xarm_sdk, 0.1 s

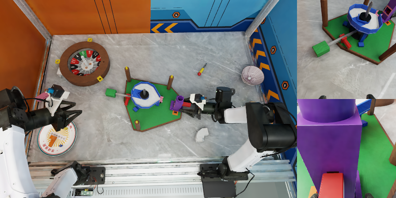R 299 -152 47, 24 93 -28, 97 -25 -1, 45. L 235 277 233, 45 -66 -61, -74 -66 16, 40. Camera 33 21 837, 36 -1 -93, -3 -100 0
right.set_servo_cartesian([299.2, -151.8, 47.3, -178.8, -73.7, 74.3])
right.set_gripper_position(410)
left.set_servo_cartesian([235.1, 276.9, 233.2, 165.2, -51.2, -36.8])
left.set_gripper_position(363)

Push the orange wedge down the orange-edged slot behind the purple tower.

right.set_servo_cartesian([281.8, -188.3, 54.0, -161.0, -71.1, 56.1])
right.set_gripper_position(408)
left.set_servo_cartesian([230.0, 312.6, 185.3, 163.7, -27.7, -30.3])
left.set_gripper_position(354)
